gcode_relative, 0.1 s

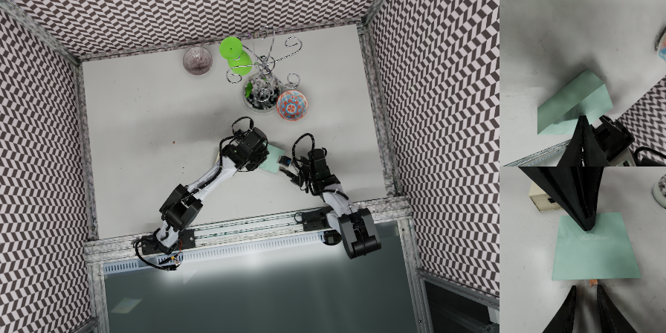R 215 -169 14, 36 64 -68, 85 -53 -5, 28. L 263 -97 51, 1 -48 -88, 49 -76 42, 2. Camera 82 -18 1495, 10 -1 -99, -14 -99 0

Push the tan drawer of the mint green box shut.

T1 G91 G1 X1.0 Y1.1 Z0.0 A0.0 B0.0 C0.0 S28.6
T2 G91 G1 X0.8 Y-0.3 Z-0.2 A0.0 B0.0 C0.0 S1.6
